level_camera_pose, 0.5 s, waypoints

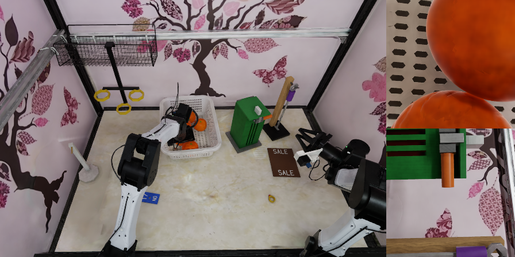R 408 665 541, -65 -1 76, -1 -100 -1, 34. L -62 830 648, 2 91 42, 98 -11 19, 77. Camera 873, 0 76 65, 100 1 0
R602666385435499576499400499034 L485708412502591542598489519077

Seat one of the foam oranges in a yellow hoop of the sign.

L485707412502591542598489519063
